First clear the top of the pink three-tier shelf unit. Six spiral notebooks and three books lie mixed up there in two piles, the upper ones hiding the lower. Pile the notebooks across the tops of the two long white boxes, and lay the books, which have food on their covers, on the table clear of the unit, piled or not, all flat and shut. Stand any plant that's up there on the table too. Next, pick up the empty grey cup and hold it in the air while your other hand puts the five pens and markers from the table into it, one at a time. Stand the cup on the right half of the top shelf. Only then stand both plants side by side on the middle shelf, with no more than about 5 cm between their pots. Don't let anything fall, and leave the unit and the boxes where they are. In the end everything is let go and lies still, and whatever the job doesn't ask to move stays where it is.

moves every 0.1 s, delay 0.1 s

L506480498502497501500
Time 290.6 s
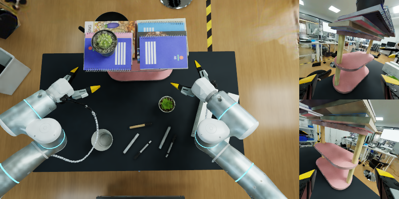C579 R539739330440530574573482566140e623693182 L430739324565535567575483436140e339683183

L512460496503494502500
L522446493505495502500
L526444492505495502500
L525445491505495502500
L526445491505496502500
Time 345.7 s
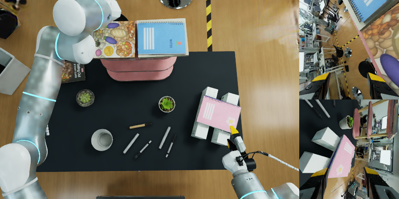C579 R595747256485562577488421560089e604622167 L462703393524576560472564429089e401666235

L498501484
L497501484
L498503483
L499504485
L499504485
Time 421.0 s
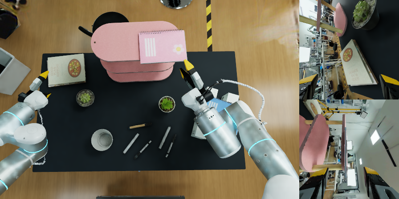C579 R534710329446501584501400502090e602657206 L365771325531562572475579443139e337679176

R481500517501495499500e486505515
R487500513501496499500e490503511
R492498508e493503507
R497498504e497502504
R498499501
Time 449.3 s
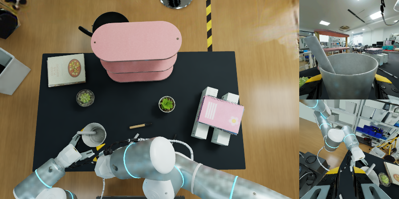C579 R446720222432570479459487590031e596631194 L436760255571519567569500427110e343721108

R504558497507489485500e471506535
R507564500508488483500e467509537
R512569503508488482500e465511537
R516570507509488482500e463514536
R521571510510489482500e463515534
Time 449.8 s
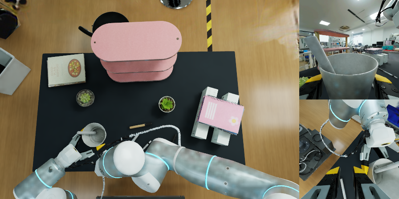C579 R451750222460589480438490578031e582635210 L436760255571519567569500427110e343721108

R522569514510490482500e464517532
R524565516510490483500e465519529
R522558518510491485500e468519525
R522550517508493487500e472517520
R518540515507494490500e477515516
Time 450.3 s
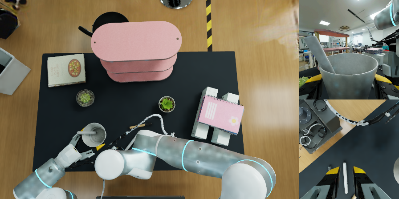C579 R463782229490599493424497565031e566642223 L436760255571519567569500427110e343721108

R514529513506496492500e483512511
R508518507503498495500e489508507
R501507504e495504503
R500502502
hold
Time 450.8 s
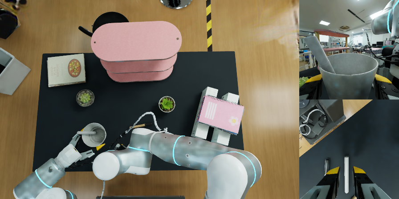C579 R468792233500600500420500561031e560647228 L436760255571519567569500427110e343721108

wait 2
R501510502e499508504
R503528504e497522510
R504534502500499500500e496526511
R504522499e496515507
R500507499
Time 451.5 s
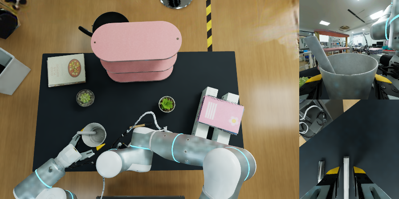C579 R469801235500600500420500560032e559653231 L436760255571519567569500427110e343721108

hold
hold
hold
R499501500500500500467
R499501500500500500467
R500500500
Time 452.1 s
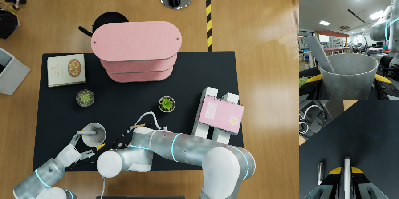C579 R470801234500600500420500560016e559653231 L436760255571519567569500427110e343721108

R500500500500500500508
R500500500500500500508
R500500500500500500506
hold
hold
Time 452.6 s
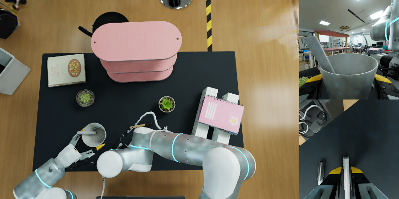C579 R470801235500600500420500560019e559653231 L436760255571519567569500427110e343721108

R500500500500500500481
R500499500500500500481
R500499500500500500488
R500499500500500500489
R501476500498500503489
R503453500496501507490
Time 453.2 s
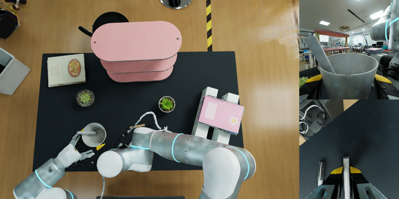C579 R470800234500600499420500559012e562652229 L436760255571519567569500427110e343721108

R505442503494506512490
R508444503493510514490
R512448502492512515490
R511448501492511515490
R511449501491511515490
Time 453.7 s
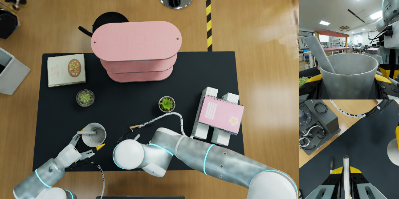C579 R471773235477597489428491569012e587646213 L436760255571519567569500427110e343721108

R509448501491511515490
R505451502492511515490
R500452503492510515490
R493456504491510515490
R487457507492511515490
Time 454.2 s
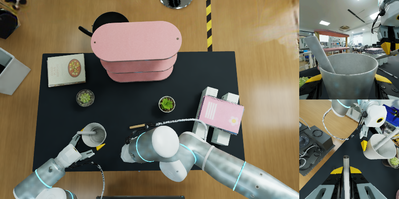C579 R472749235450584481445486582012e609653195 L436760255571519567569500427110e343721108

R479460508492510515490
R473462509492509515490
R466466511492510515490
R462469512492510515490
R458472510491509515490
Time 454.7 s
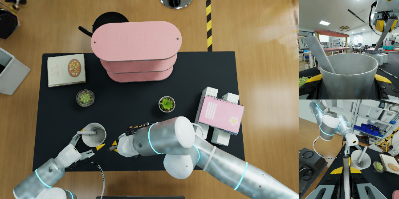C579 R460729240426565482465487593012e614665194 L436760255571519567569500427110e343721108

R457473511491509515490
R456474511491508515490
R456474510491508515490
R456474511491509515490
R455474509491509515490
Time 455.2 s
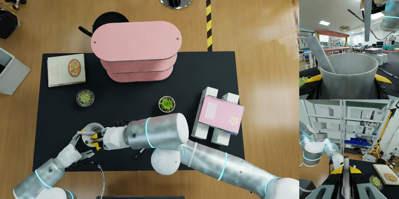C579 R439714247409539488485495599012e608680205 L436760255571519567569500427110e343721108

R472486503495504508490
R489498497
hold
R500501502
hold
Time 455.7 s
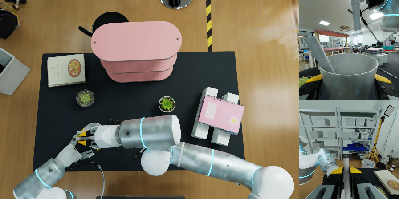C579 R430709249405530491491500600012e602686212 L436760255571519567569500427110e343721108

hold
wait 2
R498509501499500501490e498506502
R492532504499500502490e492517506
R487561503e485527512
R484582498e480530514
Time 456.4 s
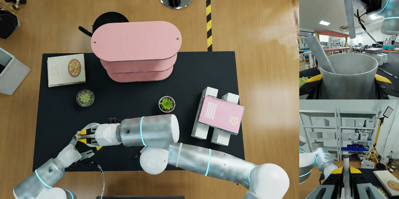C579 R428717251404527492491499600012e600690214 L436760255571519567569500427110e343721108

R486582493499499498490e480526514
R491560491499499497490e485517510
R495527493e493507505
R498505498
hold
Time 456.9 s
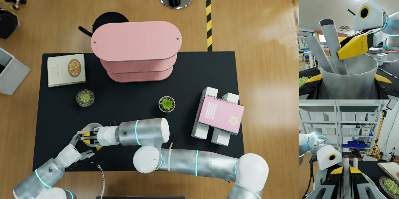C579 R423743249405529491491500600012e593699218 L436760255571519567569500427110e343721108

hold
hold
R500499500500500500521
R500499500500500500521
R518487502500500500516
R537475503
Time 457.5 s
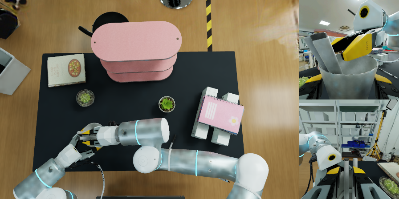C579 R424743249405530490490500599030e595698217 L436760255571519567569500427110e343721108

R548468506501502499500
R548467503501502498500
R541466487502500493500
R536466477503500488500
R530465466504498485500
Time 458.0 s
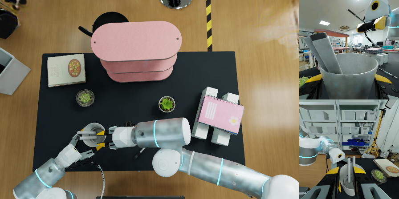C579 R445730246408537491491501600031e610682202 L436760255571519567569500427110e343721108

R528466464504498483500
R517478479503499490500
R506489494503499497500
hold
hold
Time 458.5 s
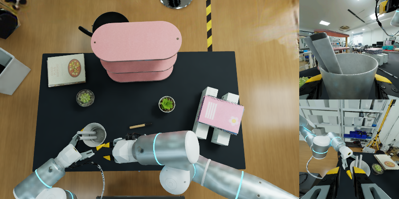C579 R454719236416553491489499599031e613657192 L436760255571519567569500427110e343721108

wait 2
R500507502500499497500e495496505
R499528509502497489500e481485519
R500556520503495478500e461473537
R506582529504494468500e440468551
R516598540506495462500e425471558
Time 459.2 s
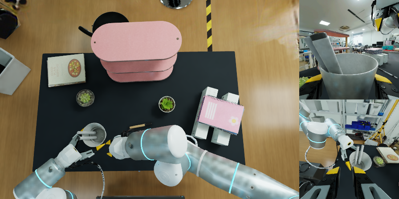C579 R455735240430571489484500599031e603651200 L436760255571519567569500427110e343721108

R527606546507496459500e415482558
R536603549507498460500e414495553
R540591547507499465500e422507544
R537570539507500473500e439513532
R524543525505501483500e462512519
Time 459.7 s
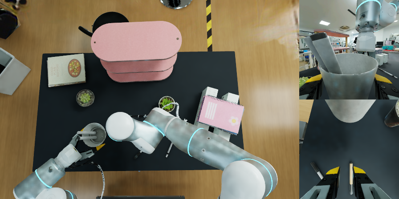C579 R473784260490599497481501598031e567644224 L436760255571519567569500427110e343721108

R507517512502500494500e484507508
R498503505
R499500502
hold
hold
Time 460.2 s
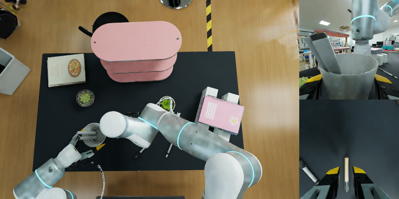C579 R477791265500600500481500598031e559647228 L436760255571519567569500427110e343721108

R502510501e500508503
R505529501e501523509
R507536499e500527510
R505523497e499517507
R501507499
hold
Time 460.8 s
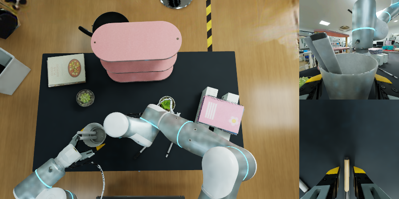C579 R479800265500600500481500598031e559654231 L436760255571519567569500427110e343721108

hold
hold
hold
R501500500500499500468
R500500500500499500468
R500500500500500500482
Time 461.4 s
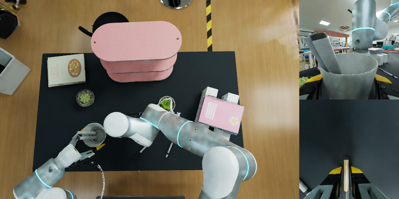C579 R479801265500600500481500598015e560654231 L436760255571519567569500427109e343721108

R500500500500500500489
R501477500500500503489
R502455500499500507489
R501442502499502514490
R503443502498502518490
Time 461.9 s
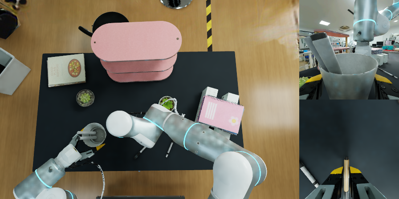C579 R478790265493600499480500598012e568651226 L436760255571519567569500427109e343721108

R500449497497502518490
R492452495497503518490
R479453492497502519490
R474455491497502519490
R472456491497502518490
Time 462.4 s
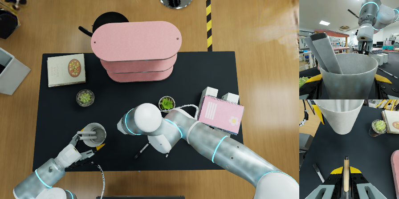C579 R472765264461592495483498599012e592652213 L436760255571519567569500427109e343721108

R471456491497501518490
R470455491497501519490
R470455491497502519490
R470456490497502519490
R469456490498501519490
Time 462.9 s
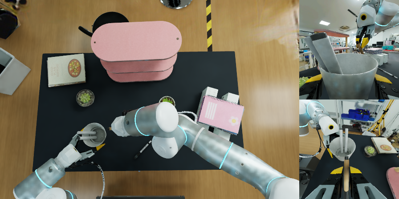C579 R457742260433574492487498599012e603665208 L436760255571519567569500427109e343721108

R470456490497501519490
R470456489497501518490
R470456490497501518490
R468456488497500519490
R468457488497500519490
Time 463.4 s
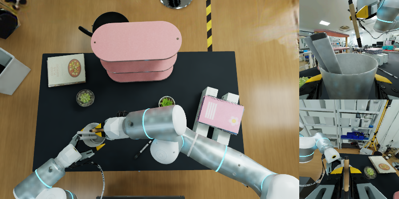C579 R442719257412548492491499600012e606681208 L436760255571519567569500427109e343721108

R468457488497500518490
R480475490498500511490
R493492493500499504490
R500501498
hold
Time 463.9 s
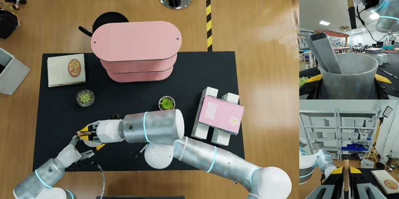C579 R432707253405529492491500600012e603693211 L436760255571519567569500427109e343721108

hold
hold
R499509501e499502501
R496534502499500501490e496510502
R493564501e493520504
R493587496e491525504
